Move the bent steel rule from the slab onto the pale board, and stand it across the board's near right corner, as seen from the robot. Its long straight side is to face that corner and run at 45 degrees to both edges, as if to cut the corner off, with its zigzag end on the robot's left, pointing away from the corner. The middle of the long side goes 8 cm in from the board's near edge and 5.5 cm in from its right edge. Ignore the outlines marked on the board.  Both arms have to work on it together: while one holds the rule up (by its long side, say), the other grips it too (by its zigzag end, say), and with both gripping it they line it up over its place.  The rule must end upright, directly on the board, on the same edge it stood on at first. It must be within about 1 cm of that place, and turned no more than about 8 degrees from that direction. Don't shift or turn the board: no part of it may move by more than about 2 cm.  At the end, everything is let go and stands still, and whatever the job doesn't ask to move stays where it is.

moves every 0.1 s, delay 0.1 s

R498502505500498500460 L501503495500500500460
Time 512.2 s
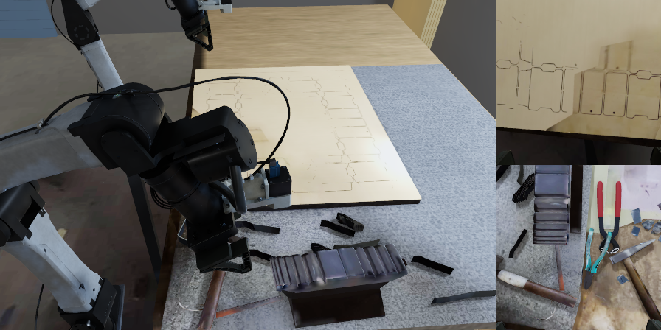C543 R504616331545589509517502401092 L478618506544589507516500401093

R497505511500496500460 L502507490500499501460
R493510523500491500465 L503513480498497504461
R489511533500487498483 L505515474497494505478
R488507530500488497492 L505513478497492505490
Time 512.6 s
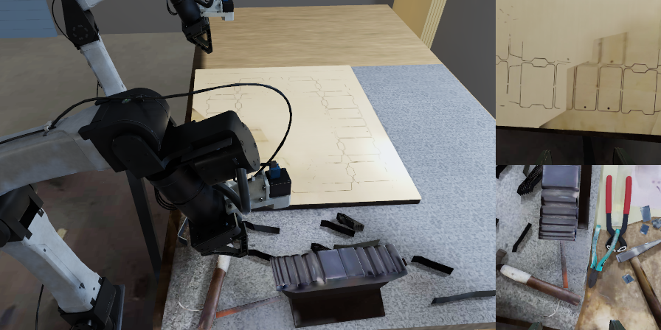C543 R504621335542590512523502403041 L479622500540592505514499401038

R488507530500489497500 L505516478496489507500
R489510533500488497500 L506520476496488510500
R487513534500487498500 L505523473495487511500
R487514534500487498500 L505523473495486511500
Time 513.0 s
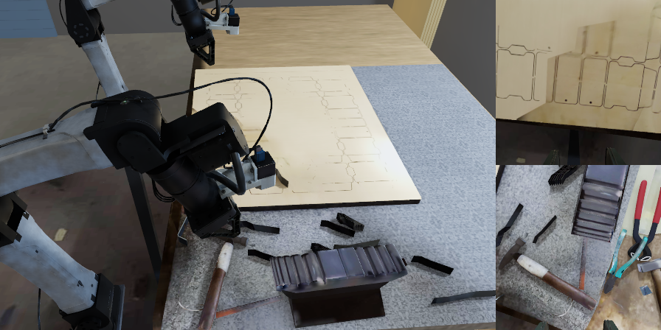C543 R500625347540590519538502408037 L481627491531595503520497402032

R487514535501487498500 L505522473495485511500
R487514534501488498500 L505521473495486511500
R487516533501488498500 L506521472495486511500
R487517533501488498500 L506520471495486511500
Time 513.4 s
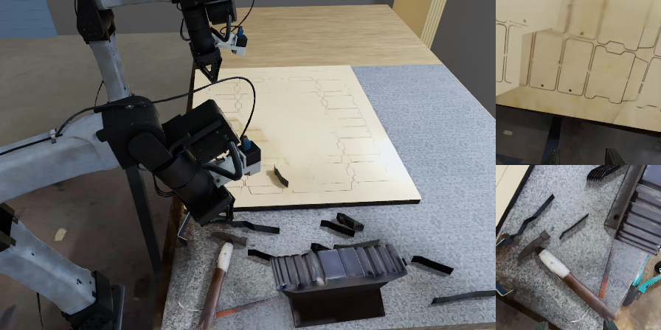C543 R495633360536589527556502417037 L482637480515599501532496405032

R487516532501488499500 L507518470495487510500
R488517532500488499500 L509516468494487509500
R488519532501487499500 L510514466493487509500
R489521531500488499500 L510512466492487508500
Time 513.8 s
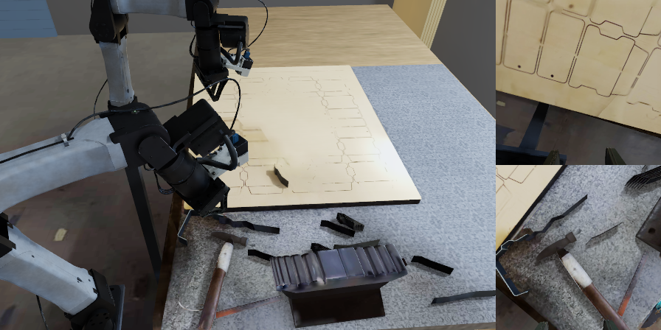C543 R492639370533589532567502426037 L482644473501600500540499409032

R488524531500487500500 L510514465492487508500
R489525532500486500500 L510516465492487508500
R489527530499486500500 L509516465492488509500
R489527528499486500500 L509518465492488509500
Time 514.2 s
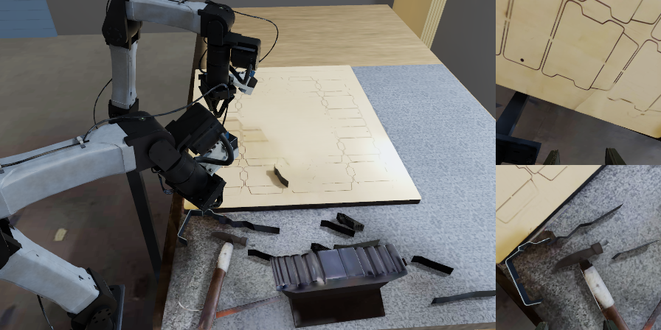C543 R488648382528589537578501438037 L484653462487599494551501414032

R489525525499486500500 L510518466492488509500
R490522522500487500500 L510517469492489507500
R492515517500490500500 L510511475493491504500
R493510513501492501500 L509508479494493502500
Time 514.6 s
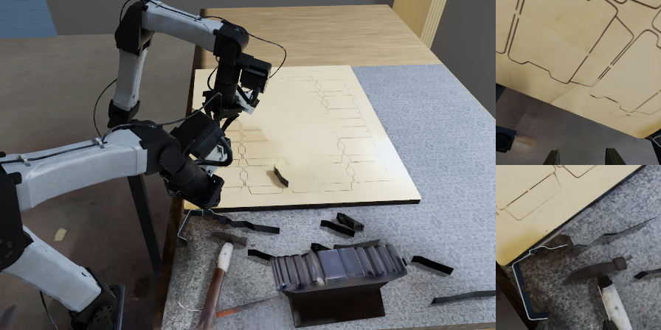C543 R486655388524589539585500447037 L484660455478597489558504419032

R495506511501494501500 L508507481495494501500
R495505509501495501500 L508508482495495501500
R495505509501495500500 L506508485496496502500
R495504508501495500500 L505507487497497502500
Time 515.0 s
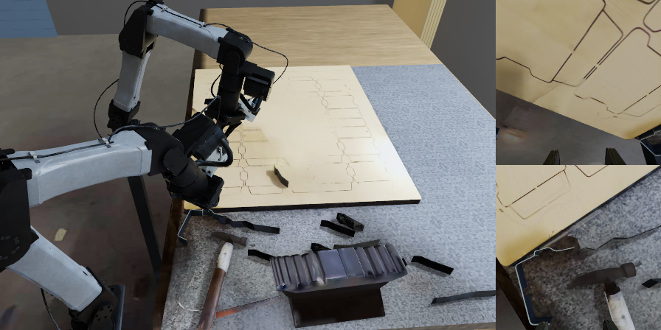C543 R485658390522589539587500451037 L486663451476596484562503422032

R495504507501496500500 L505507488497497502500
R496503507501496501500 L505505489497498500500
R496502506501497501500 L505505489497498500500
R497501506501497501500 L504505489
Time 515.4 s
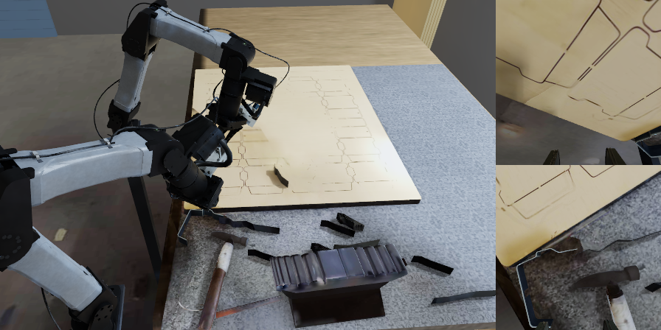C543 R485659391521589539588500452037 L486665449475595482564503423032

R497499505 L503506490
R497499505 L502505492
R497499505 L502504494
R498499505 L502503495
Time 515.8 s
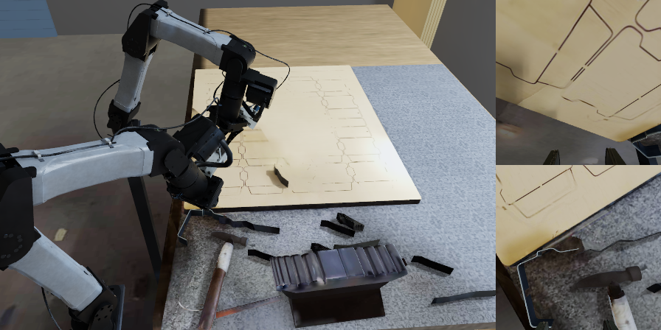C543 R484659391521589540588500453037 L486666448475595482564502423032

R499499504 L502504495
R500499502 L502503495
R500498501 L501503496
R501498501 L501501497
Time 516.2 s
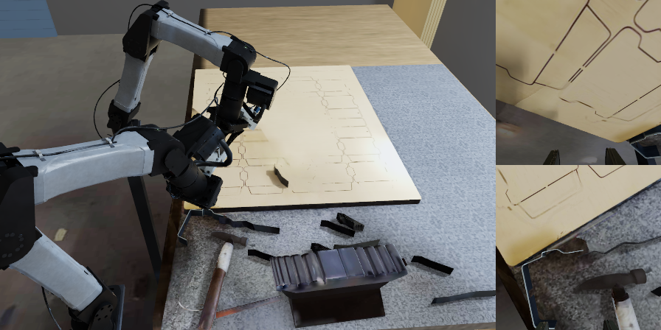C543 R484659392520589540589501454037 L487666447474595481564502423032

L501500498
hold
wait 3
R496504501
R490510502501499499500
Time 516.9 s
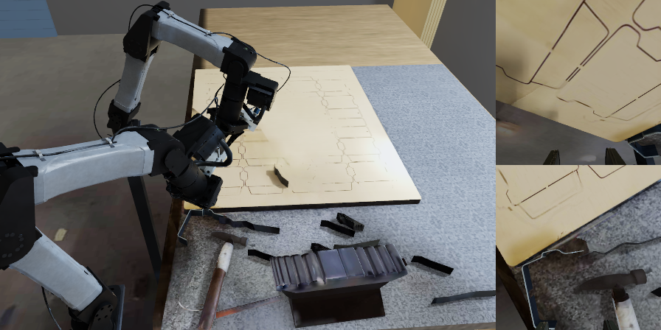C543 R484659392520589541589501455037 L487667447474595480565502424032

R480522500500495500500
R472532496498493501500
R474527495499493501500
R474527496499492501500
